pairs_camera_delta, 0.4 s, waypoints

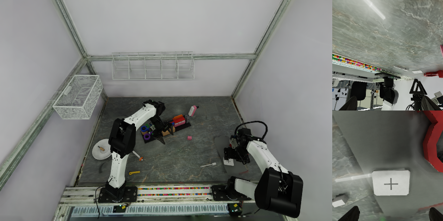R 400 293 811, 1 61 79, 99 11 -10, 83. L 10 169 819, 48 81 34, 63 -58 51, 78. Camera 871, 1 -64 -77

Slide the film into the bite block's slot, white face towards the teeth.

R: position x=-3 y=+8 z=+0 rotation rx=-1.9 ry=-1.2 rz=+0.3 grip=+1 | L: position x=+0 y=+0 z=+0 rotation rx=+0.0 ry=+0.1 rz=+0.1 grip=-1
